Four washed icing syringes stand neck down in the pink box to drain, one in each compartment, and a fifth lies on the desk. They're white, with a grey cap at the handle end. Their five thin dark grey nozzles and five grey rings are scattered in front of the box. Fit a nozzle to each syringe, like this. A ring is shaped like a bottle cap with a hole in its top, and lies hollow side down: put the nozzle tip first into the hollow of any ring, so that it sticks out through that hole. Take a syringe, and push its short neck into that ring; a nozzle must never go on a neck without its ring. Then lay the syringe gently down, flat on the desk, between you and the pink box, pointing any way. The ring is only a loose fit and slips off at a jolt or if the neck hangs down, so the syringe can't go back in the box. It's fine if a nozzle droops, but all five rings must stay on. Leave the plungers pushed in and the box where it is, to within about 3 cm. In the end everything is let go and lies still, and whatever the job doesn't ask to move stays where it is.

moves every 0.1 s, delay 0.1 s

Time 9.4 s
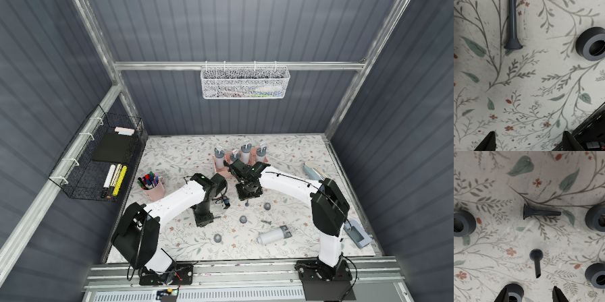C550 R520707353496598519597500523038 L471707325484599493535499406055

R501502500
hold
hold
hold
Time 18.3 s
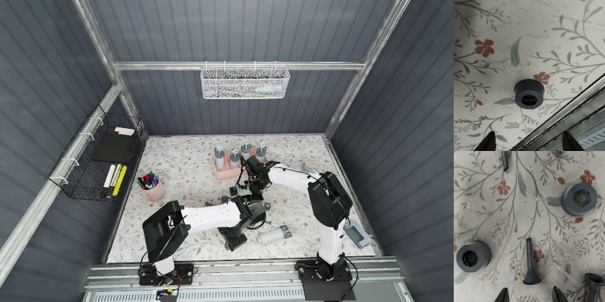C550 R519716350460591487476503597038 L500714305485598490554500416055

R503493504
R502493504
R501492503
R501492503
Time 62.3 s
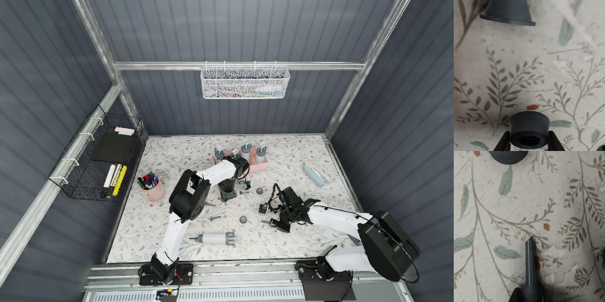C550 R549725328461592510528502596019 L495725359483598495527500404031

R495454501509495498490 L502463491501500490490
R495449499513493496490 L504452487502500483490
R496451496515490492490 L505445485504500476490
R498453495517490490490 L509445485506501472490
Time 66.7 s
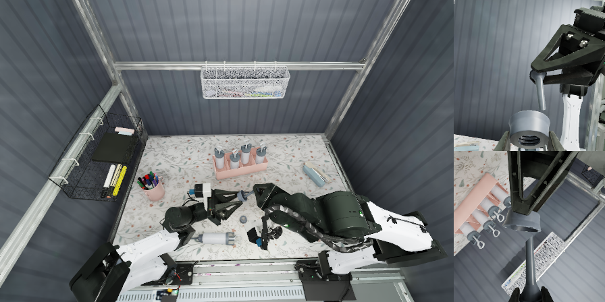C550 R520626318454549574430429504019 L510639317589456512507488401031

R504492502502503504490 L492488495505498495490
R504494501501502503490 L494490495504499496490
R502497501 L496494497502499498490
R501498500 L499498499
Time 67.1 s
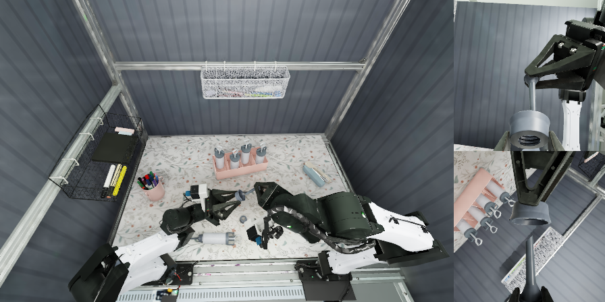C550 R521624318454546576432426504019 L508636316587452511508491401031

hold
L501503501
L502503501
L502503501
L502503501
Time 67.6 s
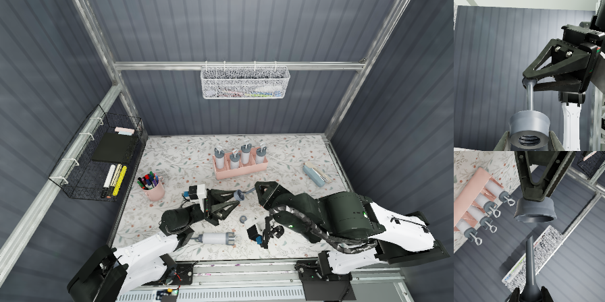C550 R521624319454545576433426504019 L507635316586450511508491401031

L501502501
hold
hold
hold
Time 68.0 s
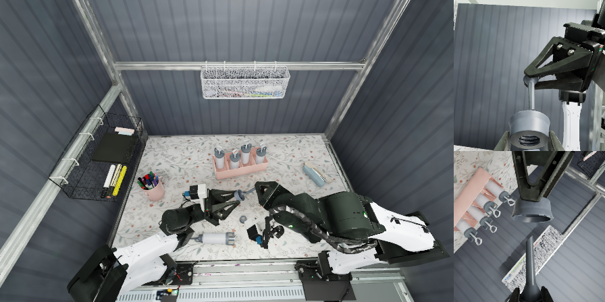C550 R521624319454545576433426504019 L507636316586451512508491401031

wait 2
R498500500
R497501500
R495502500
R491506500
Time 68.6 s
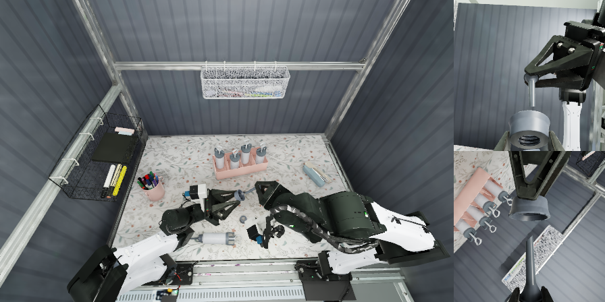C550 R521623319454545576434425504019 L507636316586451512508491401031

R488507500
R486509499
R485510499
R486512499
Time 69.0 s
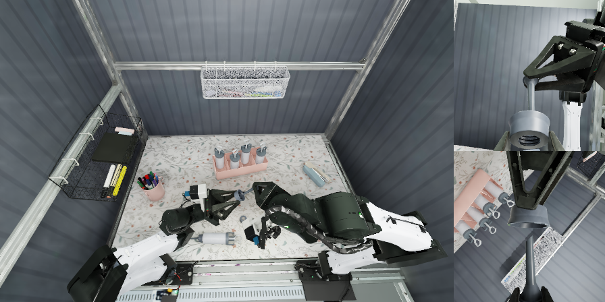C550 R520624318454545576433426504019 L507636316586451512508491401031

R486513499
R486514499
R485514499
R485514499
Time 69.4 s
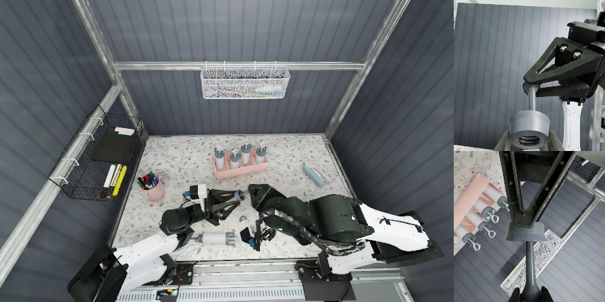C550 R516626318453545576434425504019 L508636316586451512508491401031

R486514500
R487512500
R488512500
R488511500
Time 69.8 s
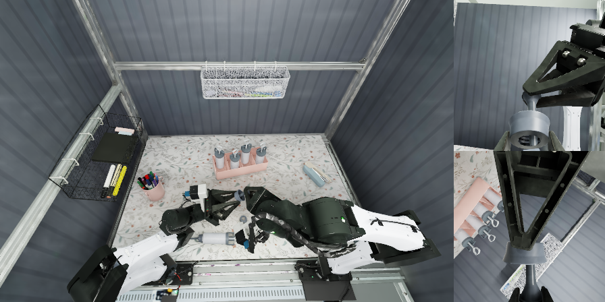C550 R513628317453546575433425504019 L508636316587451511508491401031

R489511500
R490510501
R491509501
R493508501
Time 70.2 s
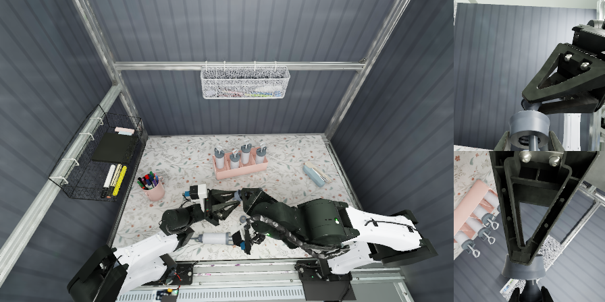C550 R512630317453546575433426504019 L508636316586451511508491401031

R494507501
R494507501
R495507501
R495507501
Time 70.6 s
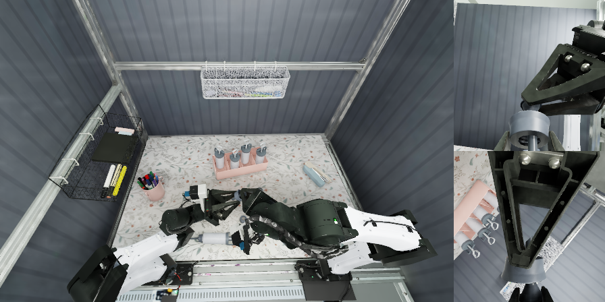C550 R511630317453546575433426504019 L508636316586451511508491401031

R495506501
R497503501
R500501500
hold
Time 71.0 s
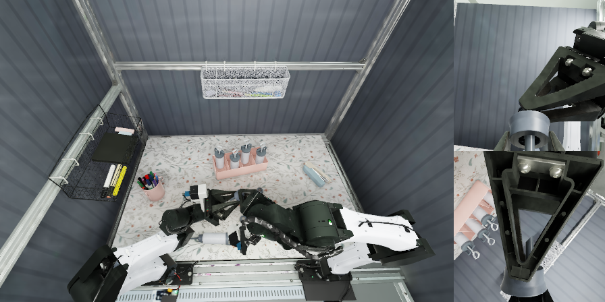C550 R510631317454545576433425504019 L508636316587451511508491401031

hold
hold
hold
hold
R500501500500499499518
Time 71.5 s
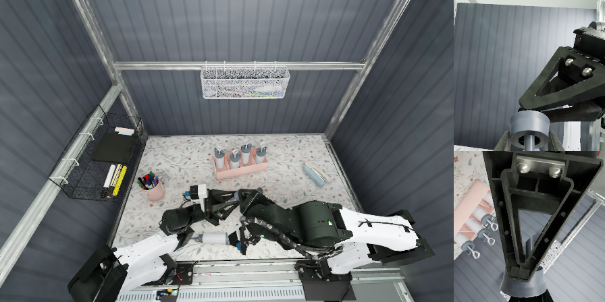C550 R510631317454545576434425504019 L508636316587451511508491401031

R500502500500499499518
R500501500500499499514
hold
hold
